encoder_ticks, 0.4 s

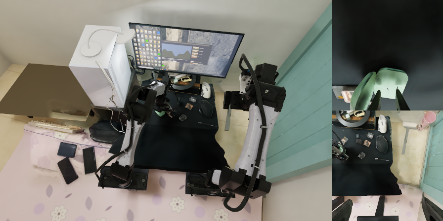R joints -14 78 98 -84 -6 -12, 274 -249 425, 45 0 -89, -1 -100 0, 92. L joints -16 143 100 -48 1 109, 432 72 39, -1 0 -100, -81 58 1, 17. Camera -131 8 1062, 48 3 -88, 7 -100 1
1891,2934,3160,1087,1984,1914,92,1863,3677,3187,1503,2055,3290,17

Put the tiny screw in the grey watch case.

1891,2934,3160,1087,1984,1914,92,1871,3679,3207,1504,2052,3287,18
